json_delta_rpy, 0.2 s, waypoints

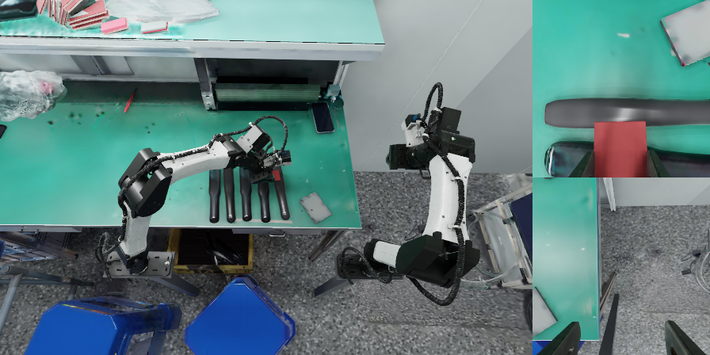R 266 -424 227, 42 0 -91, 0 -100 0, 63. L 289 -50 76, 8 -53 -84, -99 -15 0, 39. Camera -168 -17 951, 45 -2 -89, 0 -100 2

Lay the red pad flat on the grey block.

{"right": {"position": {"x": 0.9, "y": -0.2, "z": -0.5}, "rotation": {"roll": -0.2, "pitch": -0.1, "yaw": -0.6}, "grip": 0.68}, "left": {"position": {"x": -22.2, "y": -47.8, "z": 11.9}, "rotation": {"roll": -2.0, "pitch": -0.1, "yaw": -7.6}, "grip": 0.30}}
